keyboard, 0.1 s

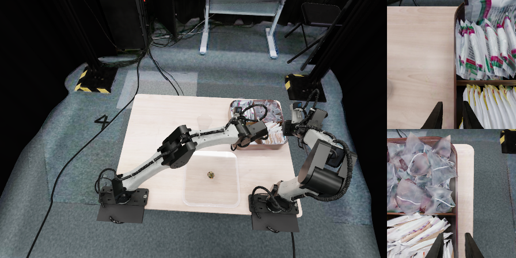R 444 830 513, -5 74 68, 100 5 3, 24. L 192 848 506, -5 70 72, 100 4 2, 23. Camera 909, 1 86 51, 100 -1 0

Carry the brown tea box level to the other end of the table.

R> f5 L> f5 x1
